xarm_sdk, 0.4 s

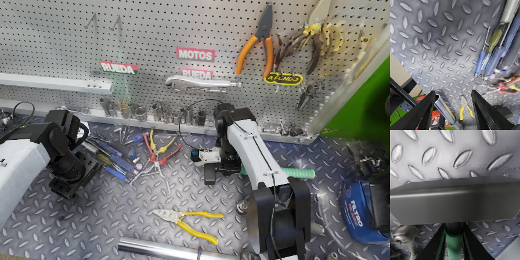R 433 -84 31, -11 -4 -99, 99 7 -11, 27. L 298 296 122, -2 0 -100, 95 -32 -2, 65. Camera 131 -21 724, 54 7 -84, 13 -99 0
right.set_servo_cartesian([433.4, -83.6, 31.4, -173.7, 1.7, 94.1])
right.set_gripper_position(245)
left.set_servo_cartesian([297.5, 295.8, 121.9, -179.1, 0.4, 71.6])
left.set_gripper_position(601)

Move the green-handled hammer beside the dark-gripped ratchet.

right.set_servo_cartesian([412.4, -38.0, 57.2, -178.9, 0.6, 81.0])
right.set_gripper_position(0)
left.set_servo_cartesian([297.6, 295.9, 121.8, -179.1, 0.3, 71.6])
left.set_gripper_position(605)
